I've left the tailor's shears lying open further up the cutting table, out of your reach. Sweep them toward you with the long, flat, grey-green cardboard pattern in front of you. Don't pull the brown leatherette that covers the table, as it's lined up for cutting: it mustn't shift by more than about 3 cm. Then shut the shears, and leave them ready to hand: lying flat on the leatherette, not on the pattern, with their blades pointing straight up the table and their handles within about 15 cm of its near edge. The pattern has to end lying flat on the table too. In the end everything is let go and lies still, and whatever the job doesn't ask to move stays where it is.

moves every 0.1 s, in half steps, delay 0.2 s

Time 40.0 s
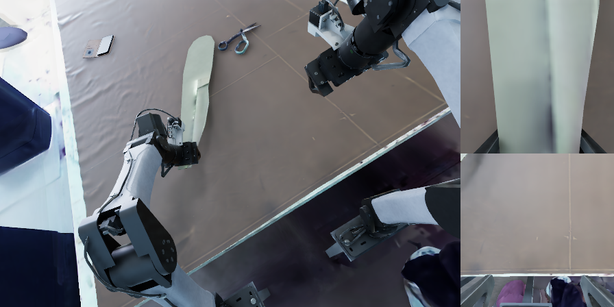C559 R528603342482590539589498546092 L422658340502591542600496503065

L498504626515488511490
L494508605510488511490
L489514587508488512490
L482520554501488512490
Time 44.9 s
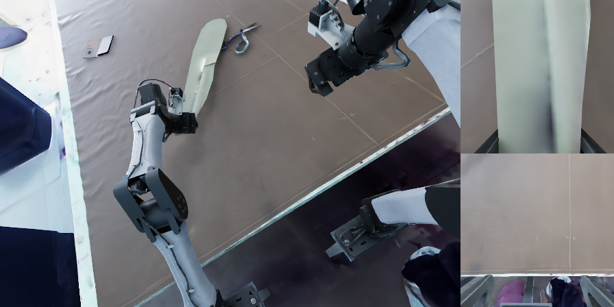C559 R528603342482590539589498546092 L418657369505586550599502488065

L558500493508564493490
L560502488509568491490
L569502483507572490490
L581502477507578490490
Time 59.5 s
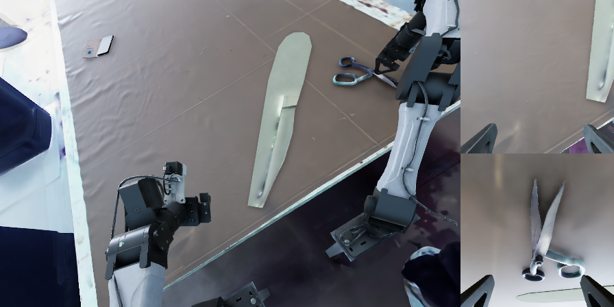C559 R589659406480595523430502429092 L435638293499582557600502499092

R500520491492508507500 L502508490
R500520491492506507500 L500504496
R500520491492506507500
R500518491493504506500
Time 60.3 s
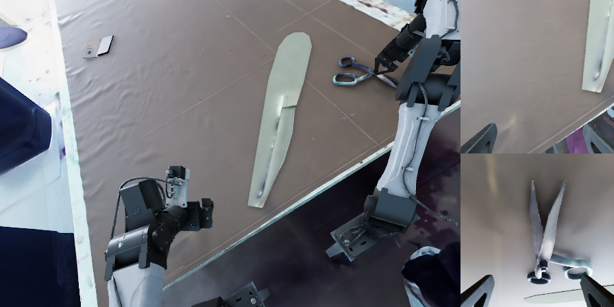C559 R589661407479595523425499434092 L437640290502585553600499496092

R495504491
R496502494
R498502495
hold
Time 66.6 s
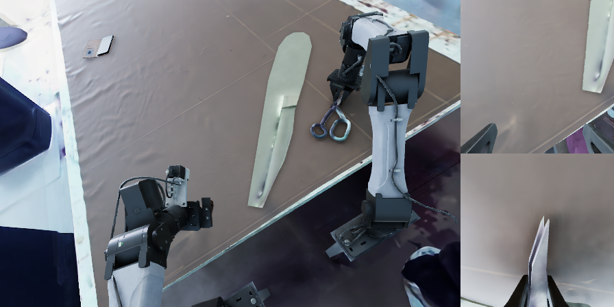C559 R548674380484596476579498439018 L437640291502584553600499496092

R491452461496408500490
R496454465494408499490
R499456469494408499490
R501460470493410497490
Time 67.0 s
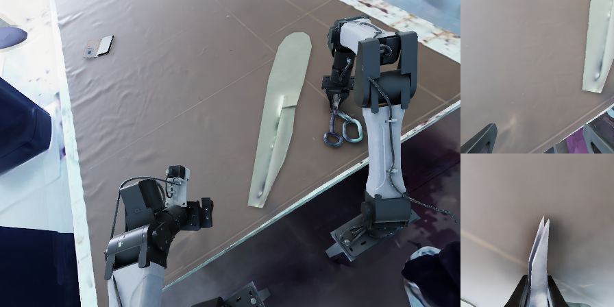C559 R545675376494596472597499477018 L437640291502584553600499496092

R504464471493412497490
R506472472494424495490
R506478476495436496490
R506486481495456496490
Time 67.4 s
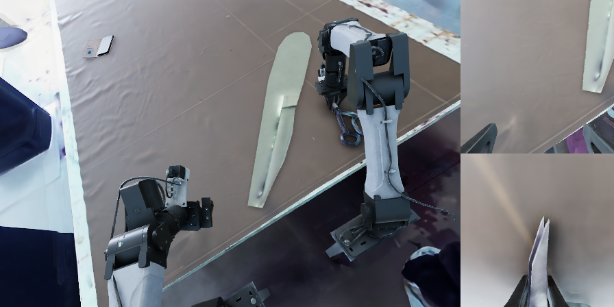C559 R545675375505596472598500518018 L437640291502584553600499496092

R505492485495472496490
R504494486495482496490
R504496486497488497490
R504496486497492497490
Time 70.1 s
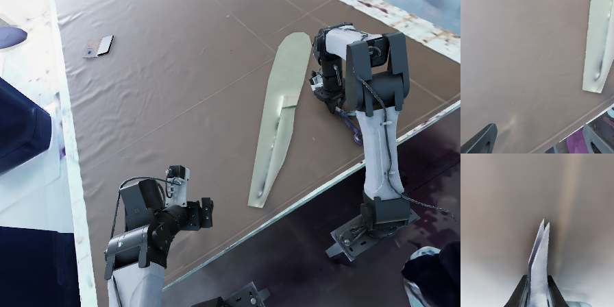C559 R546675371515594471591499542018 L437640291502584553600499496092

R497498512
R496500509
R498502505
R499502506505502502528
R499502506505502502528
R497502507505500502522
R495502511507500503500
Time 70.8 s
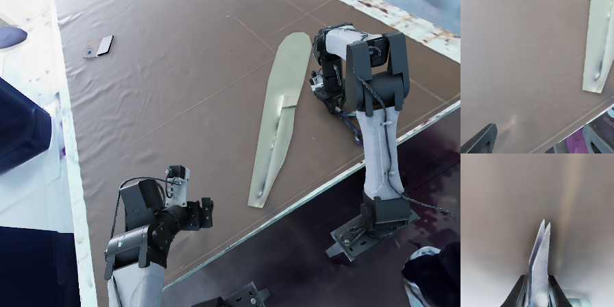C559 R546675370515594470591499542033 L437640291502584553600499496092

R496502514507500503500
R496502514507500503500
R496496514509500504500
R496490514509500504500
R496472514513500506500
R495456515516500507500
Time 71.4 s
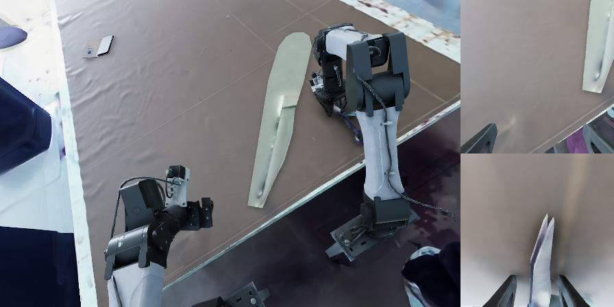C559 R546675369515594470591499542044 L437640291502584553600499496092

R497434512524500511500
R500420511529502513500
R504412502534502517512
R507410499538502522512
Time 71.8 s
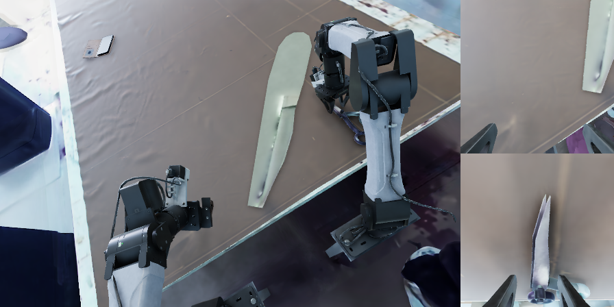C559 R546668369514596475591498542044 L437640291502584553600499496092

R514416489544500524524
R516420485548500526518
R515432487548498524523
R510442498547496523514
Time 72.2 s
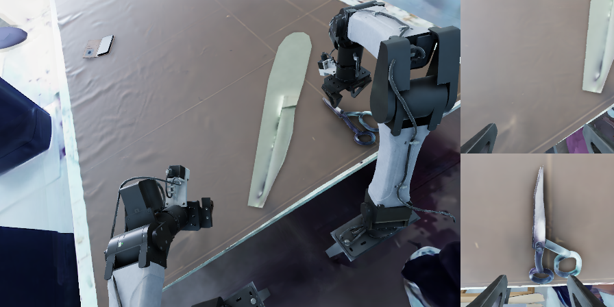C559 R549654363506599491591498541068 L437640291502584553600499496092

R504460511537496519513
R500474520530496516506
R496486529523496512500
R495492531517496510500
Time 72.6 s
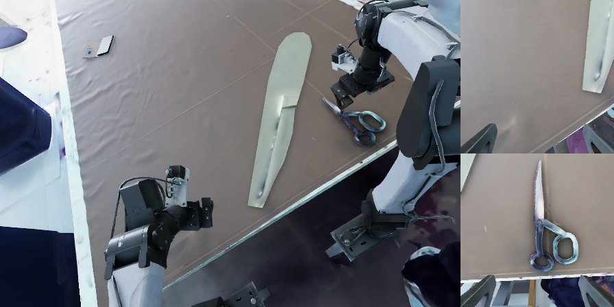C559 R553645356498600507592499540090 L437640291502584553600499496092

R494492532515498507500
R495492531513498506500
R496492529513500506500
R496492529513500506500
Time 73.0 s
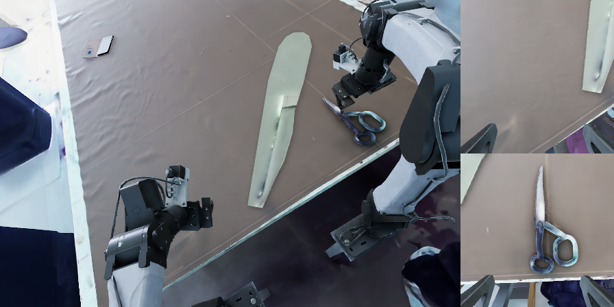C559 R552645356496599510591499541091 L437640291502584553600499496092

R497494527511500505500
R498494519509500504500
R501496513
R500496509
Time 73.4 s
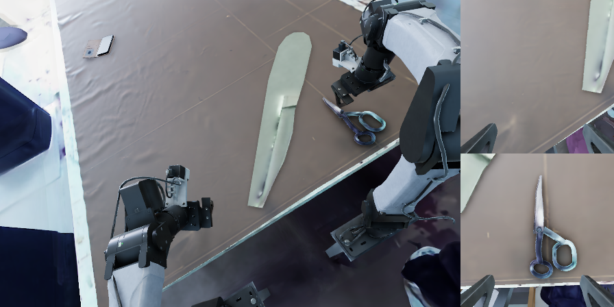C559 R552645359494599514591500541091 L437640291502584553600499496092

R500498504
hold
hold
hold
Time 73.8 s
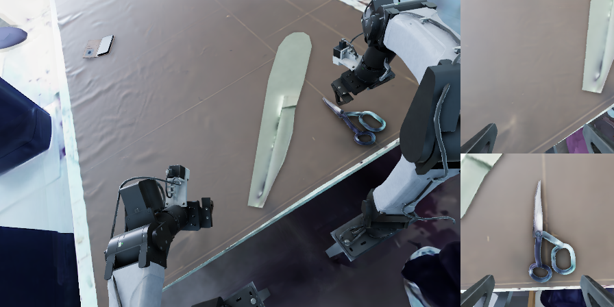C559 R552644360493599516591500541091 L437640291502584553600499496092

hold
hold
hold
hold
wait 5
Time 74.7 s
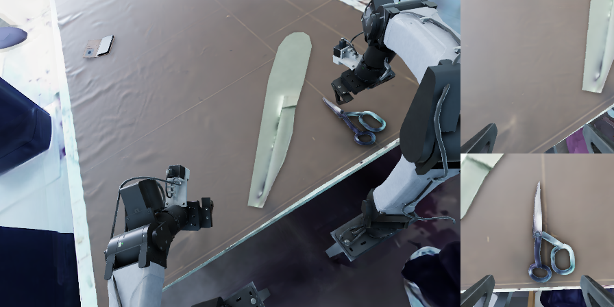C559 R552644360493598516591500541091 L437640291502584553600499496092

done
